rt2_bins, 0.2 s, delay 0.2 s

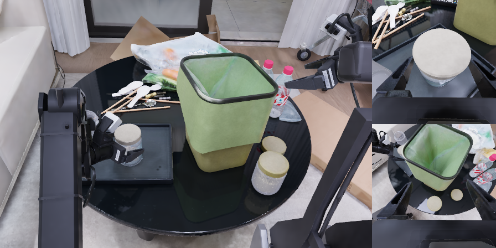R 410 -92 376, 55 61 -58, 74 -67 0, 100. L 463 317 83, 72 -55 -43, -61 -80 1, 100. Camera -130 191 719, 73 -5 -68, -1 -100 6

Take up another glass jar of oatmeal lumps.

0 128 128 128 128 128 128 1 128 129 128 128 128 128 123
